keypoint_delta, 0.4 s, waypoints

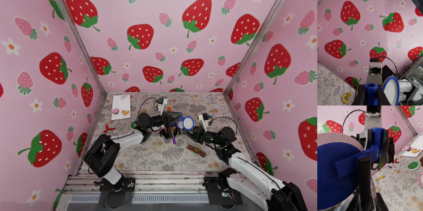R 136 602 320, -97 -9 24, 11 68 72, 24. L 107 555 386, 96 -27 10, -12 -68 -72, 17. Camera 886, -1 78 63, 100 1 0

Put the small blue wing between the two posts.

R538502490498498496499504502 L500500500502511512498487487
